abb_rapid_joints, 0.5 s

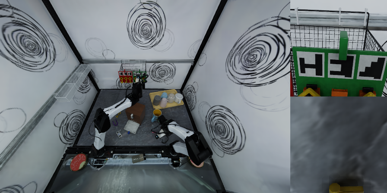R joints 25 71 28 -47 11 -95, 159 -270 16, 11 -18 -98, 87 50 0, 6. L joints -43 118 106 15 -44 1, 512 -13 377, 100 2 4, 2 -100 2, 4. Camera -121 -57 892, 64 -1 -77, -1 -100 1
T_ROB_R: MoveAbsJ [24.7,70.7,28.4,-46.6,11.5,-95.1], vmax, fine, tool0;
T_ROB_R: g_MoveTo 6.5;
T_ROB_L: MoveAbsJ [-43.0,117.8,105.7,14.7,-44.4,0.8], vmax, fine, tool0;
T_ROB_L: g_MoveTo 4.3;

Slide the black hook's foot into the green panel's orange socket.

T_ROB_R: MoveAbsJ [25.5,67.1,33.9,-56.1,11.1,-91.8], vmax, fine, tool0;
T_ROB_R: g_MoveTo 46.2;
T_ROB_L: MoveAbsJ [-38.8,130.1,123.7,5.8,-40.0,0.8], vmax, fine, tool0;
T_ROB_L: g_MoveTo 0.0;
